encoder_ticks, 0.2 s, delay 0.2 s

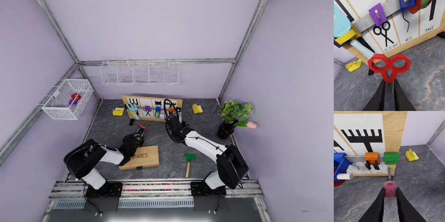R joints 39 85 57 -14 37 28, 375 -135 181, 84 -9 -53, -11 -99 -1, 23. L joints -38 95 22 54 -28 16, 346 126 84, 94 -16 -31, -28 -87 -40, 17. Camera -120 -66 886, 63 0 -77, -1 -100 -1
2493,3012,2701,1889,2464,2363,23,1613,3134,2295,2661,1732,2226,17

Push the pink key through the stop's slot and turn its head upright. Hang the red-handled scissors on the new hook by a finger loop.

2493,3012,2701,1889,2464,2364,16,1574,3337,2420,2972,1648,2275,10
